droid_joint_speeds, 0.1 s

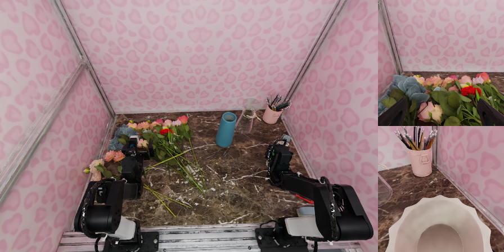R joints 0 81 25 31 31 8, 360 -387 124, 78 -51 -36, -52 -85 7, 59. L joints -1 88 18 69 -2 1, 391 300 176, 100 1 -1, 1 -100 -2, 92. Camera -96 71 876, 63 -1 -77, -3 -100 -1

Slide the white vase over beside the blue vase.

[0.25, -0.15, -0.14, 0.05, -0.24, -0.10, 0.61, 0.00, 0.00, 0.00, 0.00, 0.00, 0.00, 0.00]
